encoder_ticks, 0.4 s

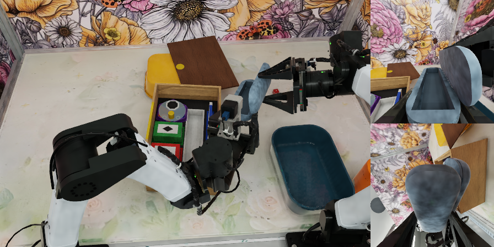R joints -5 78 59 -43 -72 45, 289 -168 251, 23 93 -28, -32 -20 -93, 61. L joints -74 112 51 69 -49 -4, 256 -115 211, 91 -42 8, -42 -89 17, 63. Camera -240 47 813, 61 -4 -79, -6 -100 0
1987,2931,2719,1561,1227,2557,61,1210,3327,2628,2831,1495,2006,63

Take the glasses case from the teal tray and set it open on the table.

1988,2933,2722,1552,1221,2555,20,1210,3326,2628,2830,1495,2004,78
